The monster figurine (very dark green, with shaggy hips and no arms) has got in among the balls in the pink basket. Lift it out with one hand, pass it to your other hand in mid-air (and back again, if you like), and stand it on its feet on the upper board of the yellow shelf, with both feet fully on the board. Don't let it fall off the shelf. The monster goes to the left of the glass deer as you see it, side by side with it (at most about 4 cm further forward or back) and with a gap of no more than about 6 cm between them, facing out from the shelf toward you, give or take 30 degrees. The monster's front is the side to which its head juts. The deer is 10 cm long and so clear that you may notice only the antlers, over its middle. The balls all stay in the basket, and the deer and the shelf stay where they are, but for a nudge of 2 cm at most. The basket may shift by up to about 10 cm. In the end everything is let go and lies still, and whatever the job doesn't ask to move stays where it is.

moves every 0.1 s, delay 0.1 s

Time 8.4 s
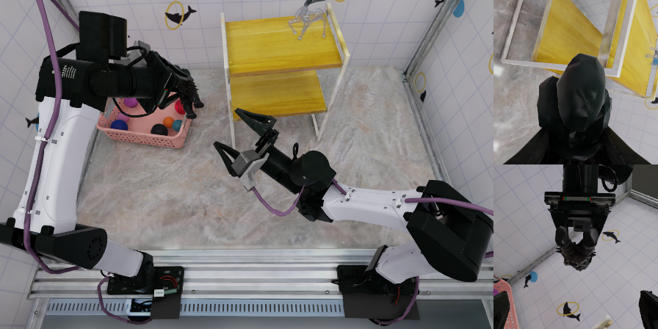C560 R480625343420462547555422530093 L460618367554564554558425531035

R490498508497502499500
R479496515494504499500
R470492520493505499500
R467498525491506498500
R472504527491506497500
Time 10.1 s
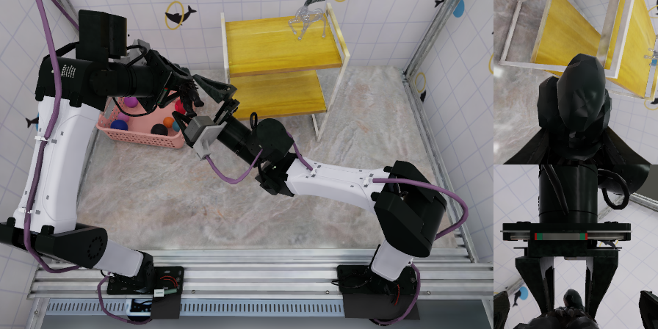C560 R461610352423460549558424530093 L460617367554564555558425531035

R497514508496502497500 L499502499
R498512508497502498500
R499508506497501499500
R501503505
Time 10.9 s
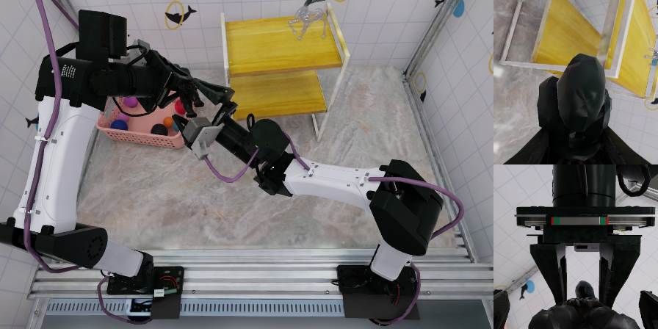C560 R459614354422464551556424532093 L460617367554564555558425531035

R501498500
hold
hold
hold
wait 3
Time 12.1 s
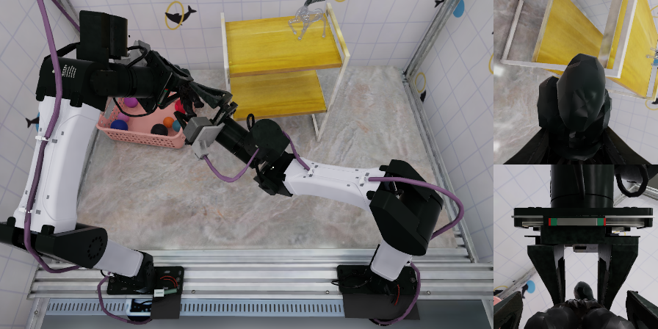C560 R459614354422464551556424533064 L460618367554564554558425531035

R501499499501500500460
R499501498500500499460 L501498501
R499501498500500499460 L501498501
R499501498500500499460 L501498501
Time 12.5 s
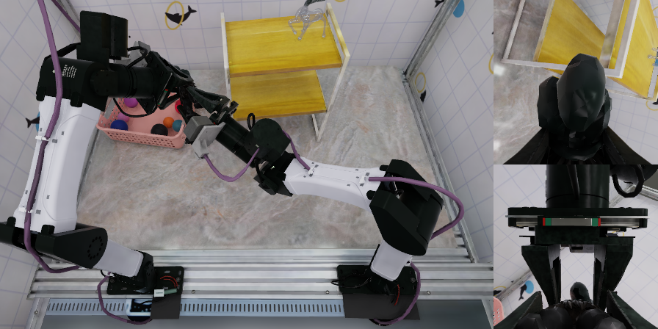C560 R460614354422463551557424532046 L460618367554565554558425532035

L501498500
L501498500
L501498501
L501498501
L501498501
L501498501
L500498501
L500498501
L500498501
L501498501
L499491498502501499540
R501501501 L497485495503501499540
L492483491502501500540
R503493499502500503490 L485487489499500501521
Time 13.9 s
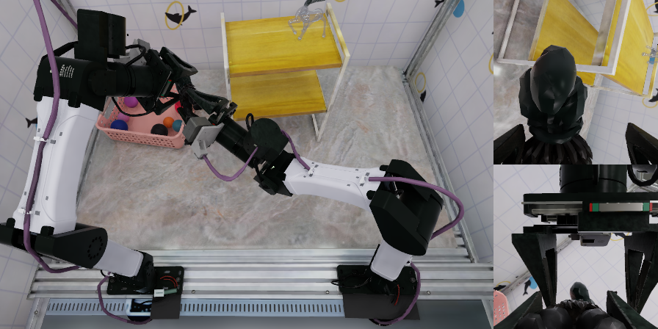C560 R459616355421467552554423533046 L460615366555563555557424530074

R508492496503500504490 L480487483497499502516
R513493494504499504490 L477489477495499503506
R516489495507500503490 L484490476497501503500
R518480495511500504490 L490490477500502503500
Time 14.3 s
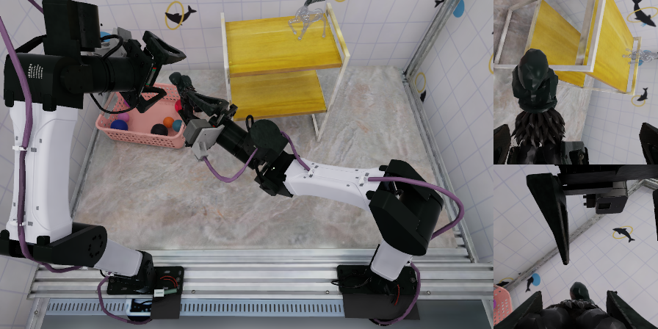C560 R459619355420469552552422534046 L455606363556558559556421525092

R524466496518501506490 L499492480503504503500
R528459494522501506490 L504487479507504502500
R529461490523500505490 L506480478511504501500
R528464487523499505490 L508475479514504500500
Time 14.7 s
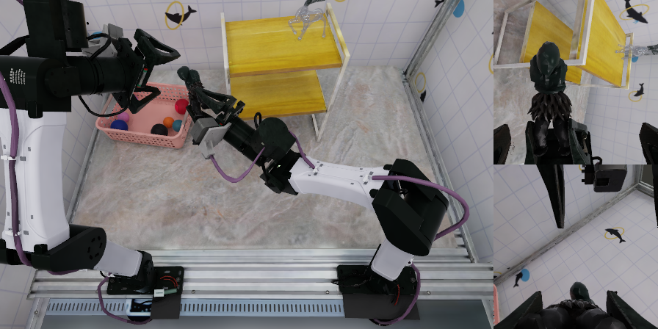C560 R464617357422465552552418524046 L455601358557555561556420520092

R521470485518498505490 L506484487510503501500
R513476486514497505490 L503496496505501502500
R508481487510497504490 L500505502
R507484488508497504490 L499508503
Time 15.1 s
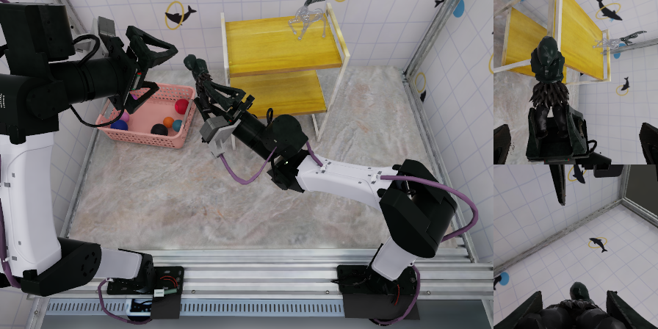C560 R468612356422459548553416514046 L457594353560547565555417508092

R508485490506498504490 L499509502499500503500
R508485490506498505490 L499509502499500503500
R507486492505498504490 L499508502
R506488494504499504490 L498503501
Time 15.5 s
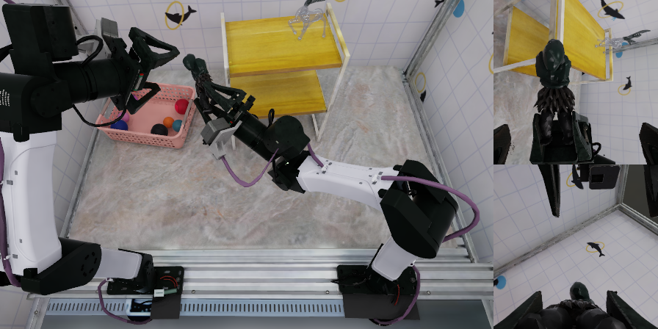C560 R469611355422457546554416512046 L457595354560548564556418509092

R504493497502499502490 L498501500
R502498499
R499502501
R498504502
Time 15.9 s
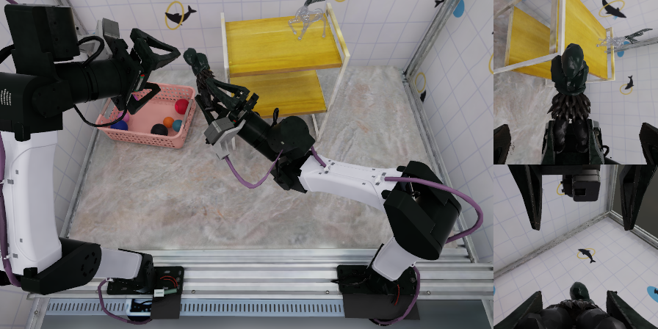C560 R470607353423452543556418509046 L457596354560548564557418508092

R498504502
R498504502
R498504502
R499504502
R499504502
R498504502
R498504502
R499504502
R498504502
R499503501
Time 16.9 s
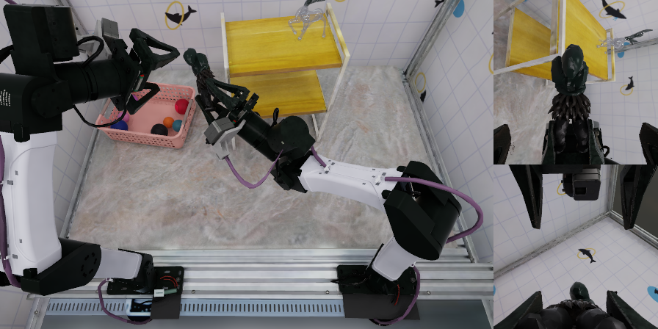C560 R470607353423452543556418510046 L457596354559548564557418508092

R499503501
R499502501
hold
hold
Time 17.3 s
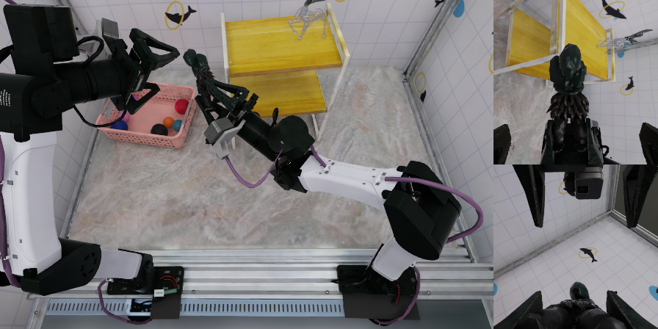C560 R470608353423453543556417510046 L457596354559548564557418508092

L507513513496499501500
L514526526493499502500
L521532533492499503500
L524532540494498503500
L522526537497497501500
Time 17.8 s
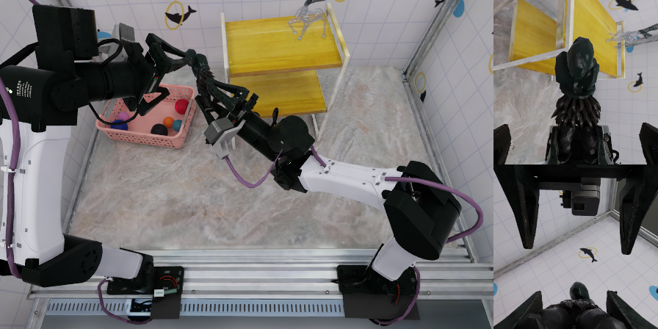C560 R470608353423453543556417510046 L460601356559553561560421511092

L518518532500496500500
L514510528501496499500
L514508527502496498500
L513510526501497498500
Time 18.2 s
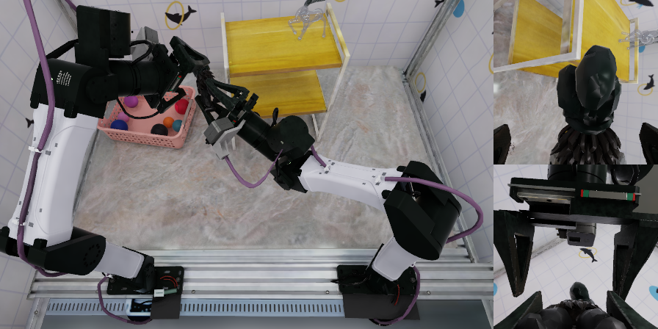C560 R470608353423453543556417510046 L466609363558557559562423514092

L513512525500497498500
L511502520503498497500
L510494514505498497500
L507492510504498497500
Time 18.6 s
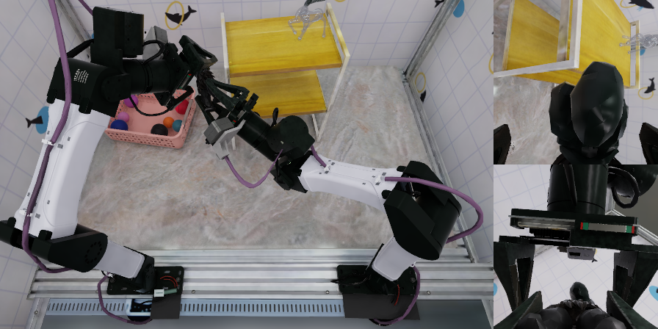C560 R470608353423453543556417510046 L469611367557556560562423513092

L505493509503498497500
L502495508502498498500
L502496508501498498500
L502496507501498498500
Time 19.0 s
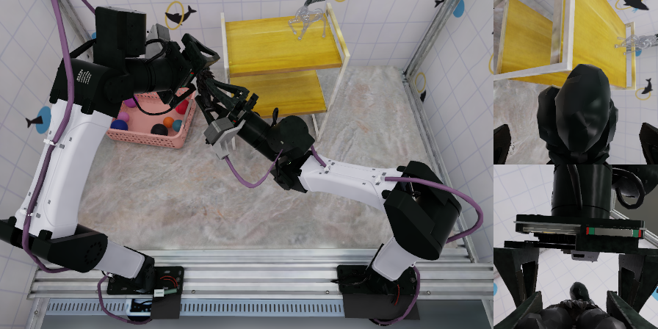C560 R470608353423453543556417510046 L471610368558554561561422511092

L502496507501498498500
L502497507
L502497506
L502499504
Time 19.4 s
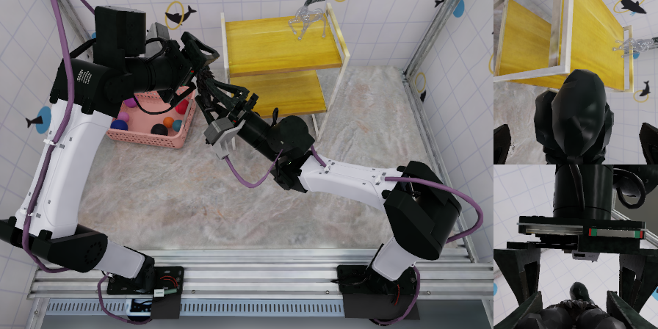C560 R470608353423453543556417510046 L471610369558553562560421512092

L501499503
L500498501
L500497500
L500498499
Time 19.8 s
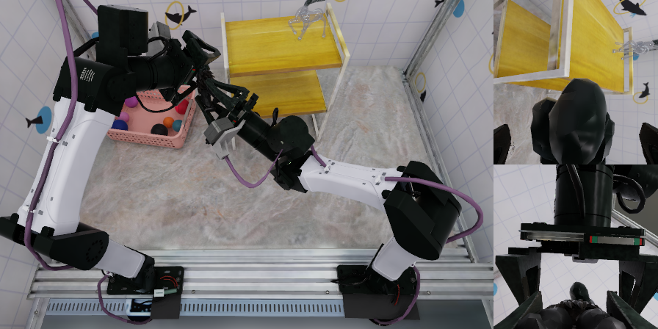C560 R470608353423453543556417510046 L471610370558553562560421512092

hold
hold
hold
L500499499500500500460
L500499500500500500460
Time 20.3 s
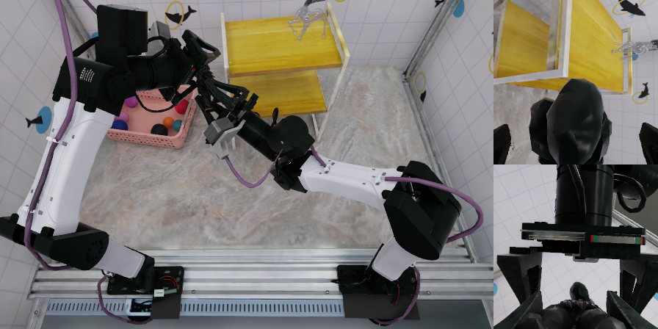C560 R470608353423453543556418510046 L471610370558553562560421512092

L500499500500500500460
L500500499500500500460
L500502499500500500460
R498502499 L501500500500501499468
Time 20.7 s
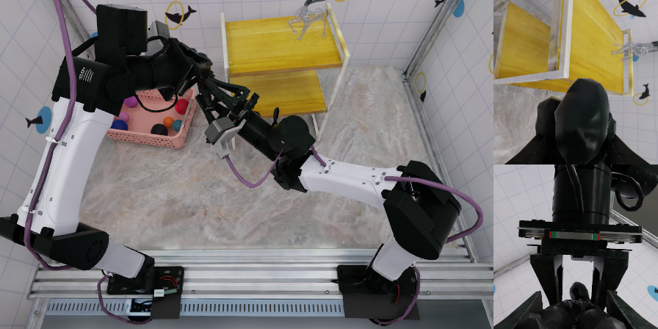C560 R470607354423452543556418510046 L471609370557553563560421512033

R498502499 L501500500500501499468
R499501499 L501500500500501500468
R498502499
R499502500
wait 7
R501502499500500500519
R503502498500499500519
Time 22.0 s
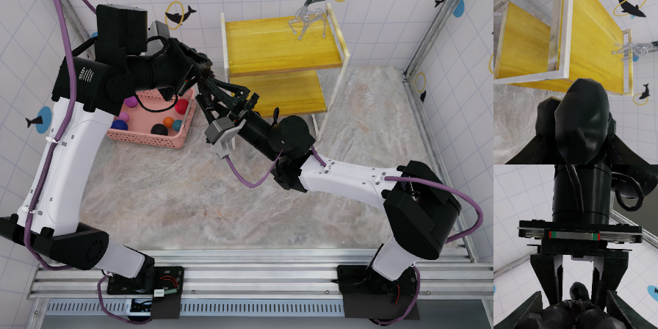C560 R470607354423452543556418510046 L471609370557553563560421512033

R511506493500499500517
R519510489 L499498499
R528509483 L499489501504500499490
R534506480502499503500 L501478505508499498490
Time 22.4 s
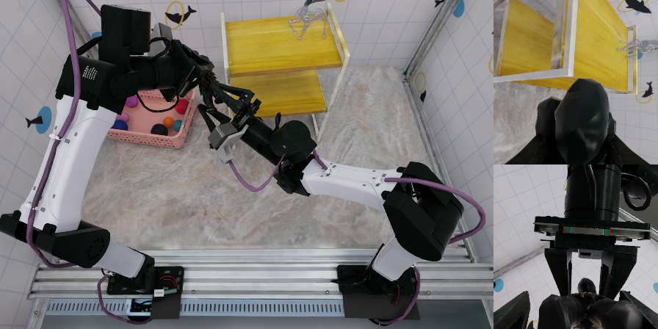C560 R472612353422456544554417512064 L472611370557555561561422513033

R533511488497501503500 L504472509513498501490
R530516497492502502500 L507469512516497504490
R530523508482501504500 L513465516521495508490
R533525515474500508500 L514463520524493512490
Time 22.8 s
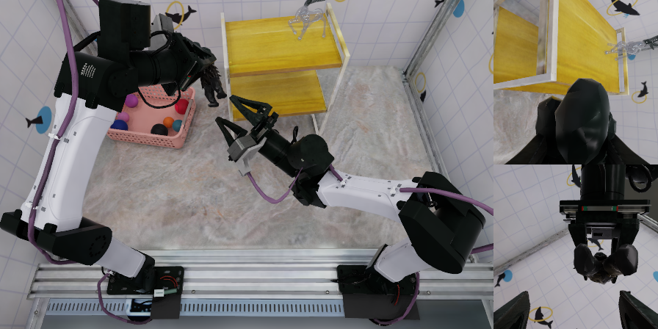C560 R481620350422459547553417516064 L474605371557550565562422506033

R541521522464499514500 L516458522529488517490
R545519525457498519500 L516453523533484519490
R552491534455497527500 L517447522536481520490
R556466540454496532500 L515444521538478520490
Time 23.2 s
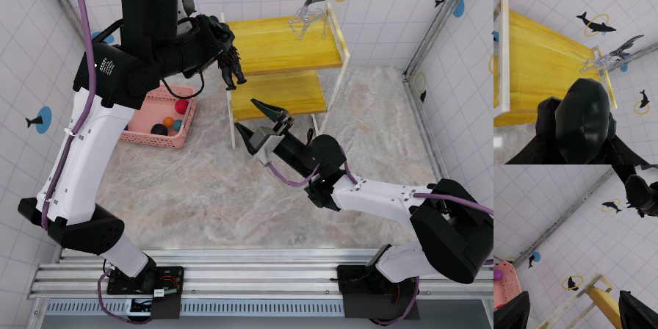C560 R492629357424471559560432543064 L485594375550539578572432488033

R561455538453495535500 L519462528536476523490
R562450531452494537500 L524482532534475526490
R563458518450493539500 L525492533533474526490
R562467510448492539500 L525493532534474524490
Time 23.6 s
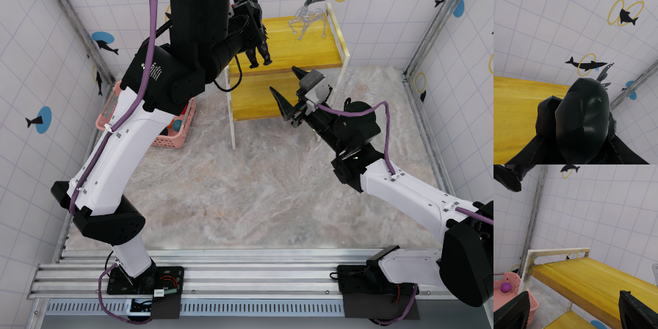C560 R514617372436477573576480561064 L497585380533519593587455478033

R561477503447494541500 L517493526533474520490
R561481499448497542500 L509490518533474517490
R554485495453499540500 L498494508530474513490
R548486493459501538500 L492497500527474511490
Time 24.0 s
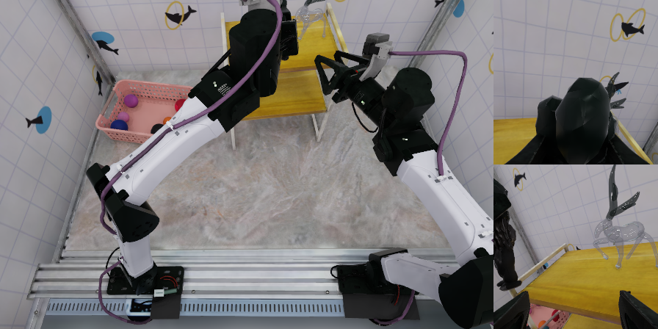C560 R537610377444492582574540554064 L508589388515496599597484484033

R535485489468501533500 L487504495521476508490
R527482486475501528500 L486510492516479506490
R513481485486500518500 L487507493510484503490
R504481486495499511500 L489504495505489501490
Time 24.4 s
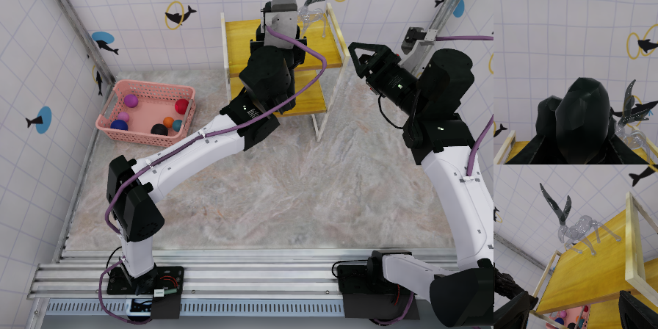C560 R550609378450505586557577529064 L507591388499477597600496500033

R498482487500498505500 L492501497502493500490
R498481489503498502500 L495505498500495501490
R499480489505498501500 L498509499498497502490
R499477490507499500500 L500511500498498503490
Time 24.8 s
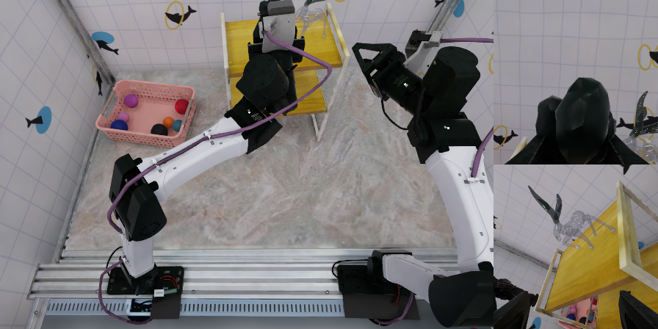C560 R550610377449509586552583522064 L505589387492471596600494506033

R500478491507499500500 L502512501497498503490
R501482494506500499500 L502509500498499502490
R501490498504500499500 L501504500
R501498501 L501504501
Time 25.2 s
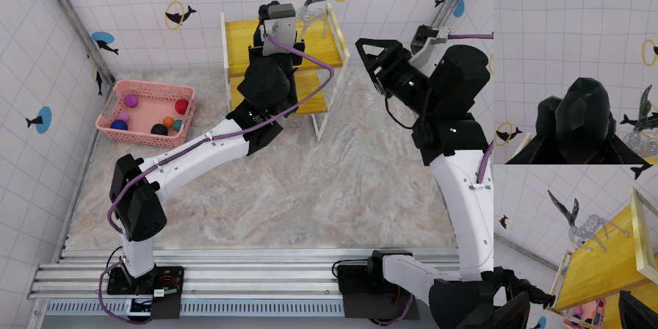C560 R550604374448504585551582527064 L505591386491473596600496508033

R501501502 L501502501
R500501502
R500501502
R500501502
R500501502
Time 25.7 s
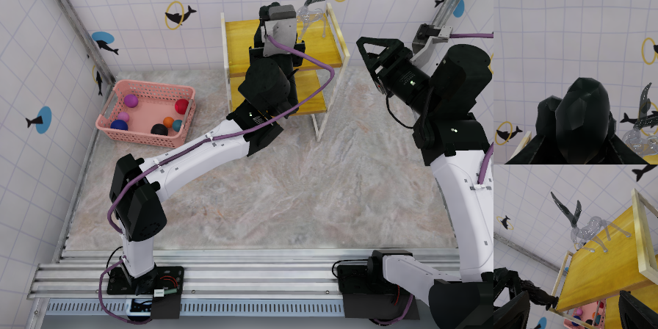C560 R550604374448503585551582528064 L505592386491473596600496508033

R500502502
R500503502
R500504502
R500504502
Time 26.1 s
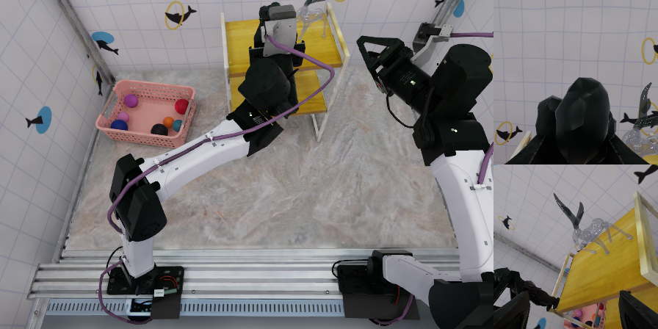C560 R550603374448502585551581529064 L505592386491473596600496508033

R500504502
R500504502
R500504501 L501496513501502500490
R500504501 L501491525502503500490
R500504501 L501493539503505501490
R500504501 L496495550503506500490
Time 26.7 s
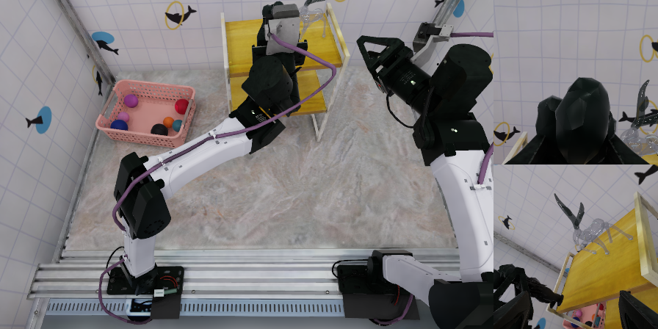C560 R550603374448502585552581529064 L507593390492473596600498507033

R500504501 L493499552503507500490
R500504501 L495501550502508499490
R500504501 L496499540504509497490
R500503501 L496495532505509495490
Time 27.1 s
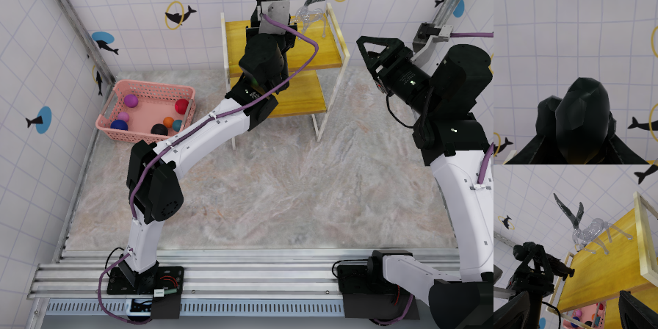C560 R550603374448503585552581529064 L504596407495472596600500505033

L498511524503508497490
L500526521500506499490
L501525513500505499490
L501521509501503498490
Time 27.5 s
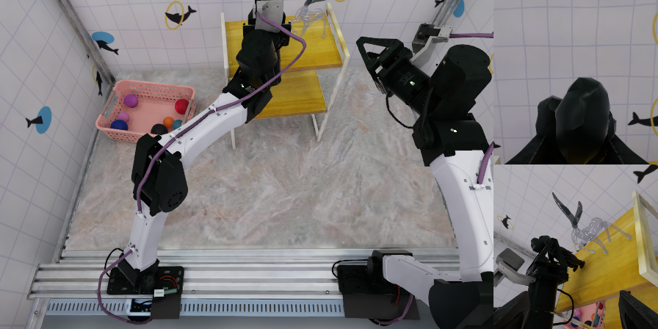C560 R550604374448503585552581529064 L503602415500473596600501500033

L499511504501502498490
L498508502500500498490
L499508502
L499508503
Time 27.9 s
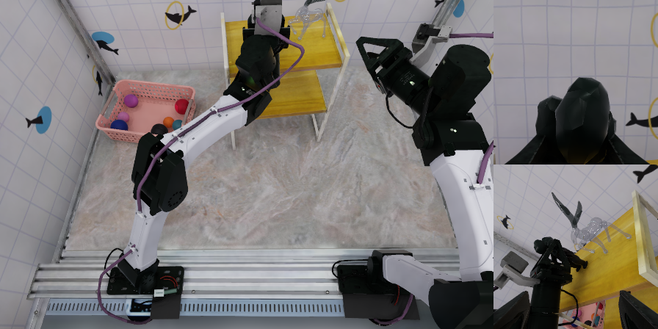C560 R550604374448503585552581529064 L503603415500471596600499499033

L499508503
L498508503
L498508503
L498508503
L499508503
L499508503
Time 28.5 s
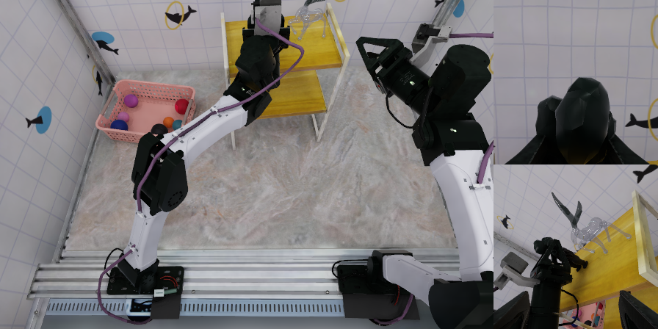C560 R550604374448503585552581528064 L503603415500470595600498499033

L500508503
L500507503
L500507503
L500507503
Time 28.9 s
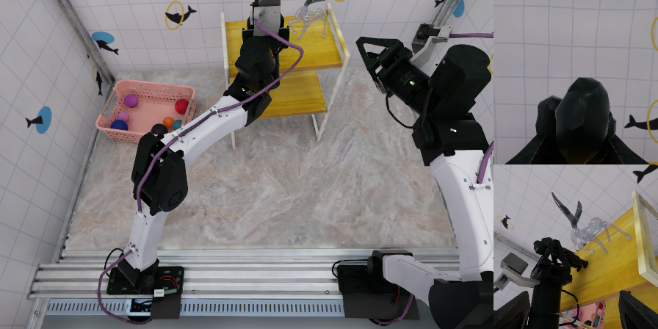C560 R550604374448503585552581528064 L503603415500470595600496499033

L500507503498499502490
L500507503498499503490
L500507503498500502490
L500507503498500502490
L500506502
L500505502
L500505502
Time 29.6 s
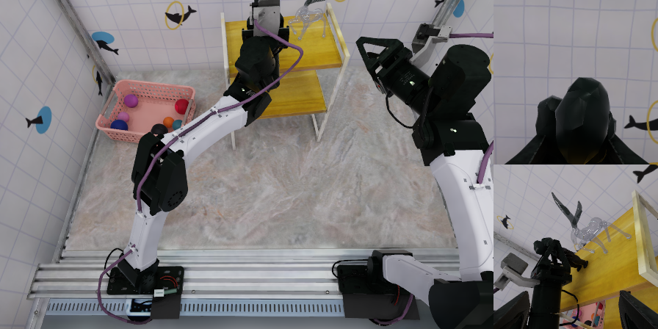C560 R550604374448503585552581528064 L503603415500470595600496499033

L501505502
L500505502
L500505502
L501505502
L500505502
L500505502
L500505502
L500505502
L500505502499499502528
L500505502499499502528
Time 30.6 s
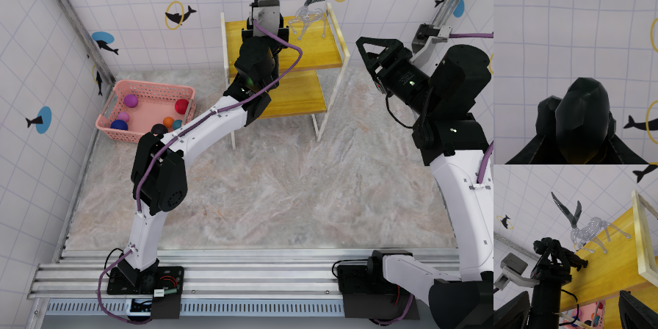C560 R550604374448503585552581528064 L503603415501470595600496498034

L498498497500498501525
L494470486507498494500
L493455474512499490500
L494457468512500490500
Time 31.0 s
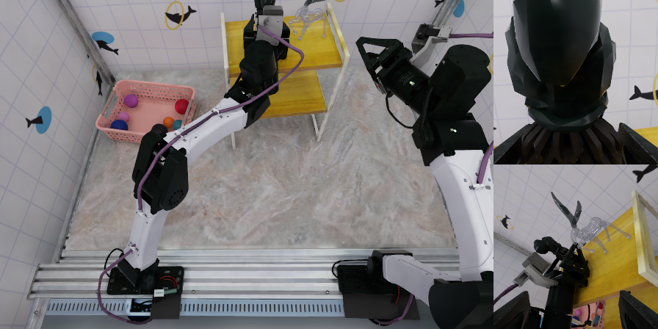C560 R550604374448503585552581528064 L503614418502480598600505499060

L493459460512500489500
L495461455512501489500
L499463447512501490500
L501466443511501490500
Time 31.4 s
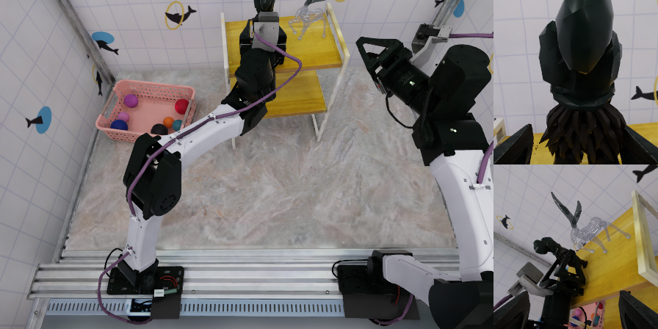C560 R550604374448503585552581528064 L501614412500478598600503500060

L504471438510501491500
L504476437510501492500
L500478438509501492500
L496477440509500490500
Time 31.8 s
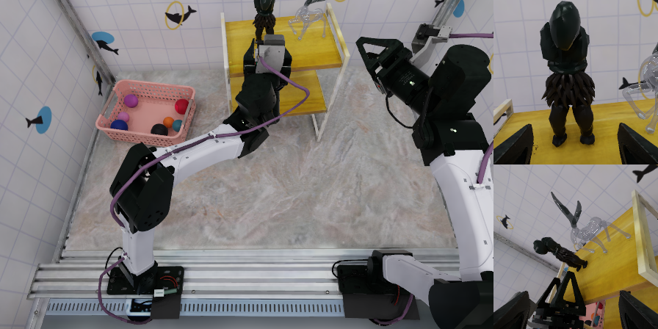C560 R550604374448503585552581528064 L505618397503479598600507498060

L489465446511500487500
L483458452512499485500
L482450464513498484500
L483443472513499482500
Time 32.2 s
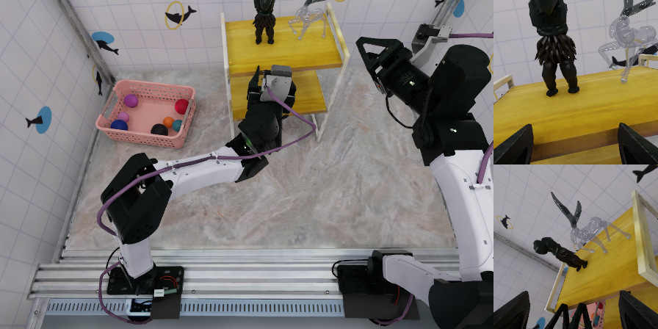C560 R550604374448503585552581528064 L506626386505483598599513497060

L485439478514500481500
L486439479514500481500
L487440479514501481500
L488441479514501481500
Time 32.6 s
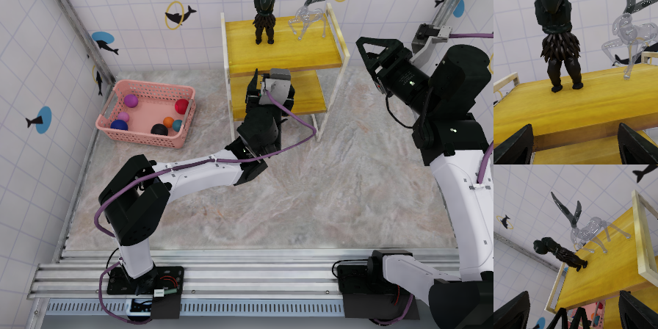C560 R550604374448503585552581528064 L505626385504482598599513498060

L489444481513501482500
L490455486511501484500
L493469492508500488500
L496481497506500492500
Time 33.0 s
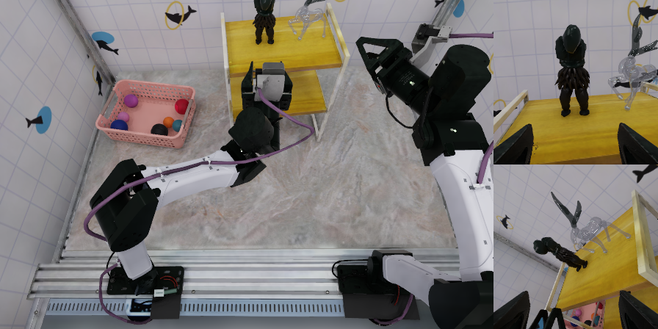C560 R550604374448503585552581528064 L503615380502474597600502499060

L499490499504500495500
L501496500502501498500
L502500501
L503503501
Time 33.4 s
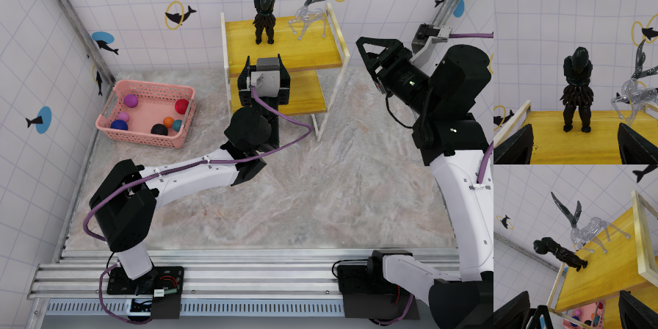C560 R550604374448503585552581528064 L501611379500470595600496499060

L503504502
L503504502
L503504501
L503504501
L503504501
L503504501
L503504501
L503504501
L502504501
L502504502
L501504502
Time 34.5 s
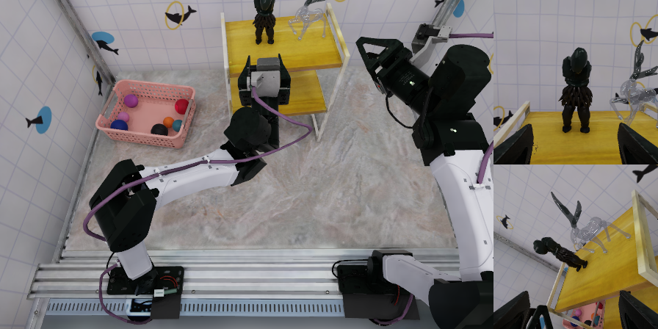C560 R550604374448503585552581528064 L502611379500469595600496498060

L501503501
L501503501
L500502501
L500502501
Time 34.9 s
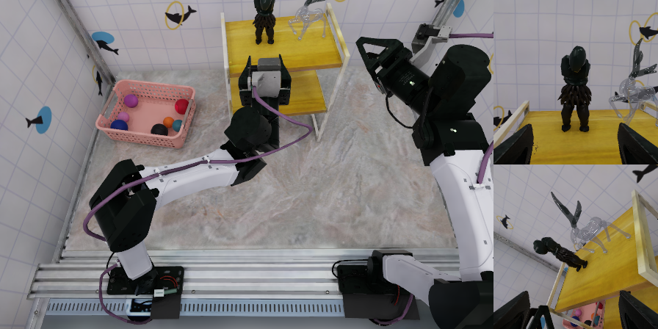C560 R550604374448503585552581528064 L502611379501470595600497498060

hold
hold
